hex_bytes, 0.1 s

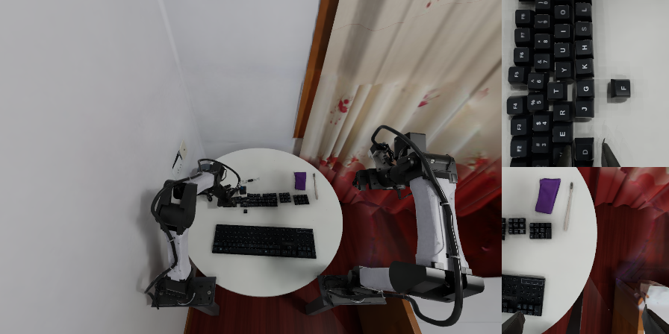R 396 564 405, -3 89 46, 100 1 4, 92. L -97 853 500, 50 87 0, 1 0 -100, 22. Camera 883, -1 76 65, 100 2 0

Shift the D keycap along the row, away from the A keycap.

8008008008008008000007FD80280D800800800C54
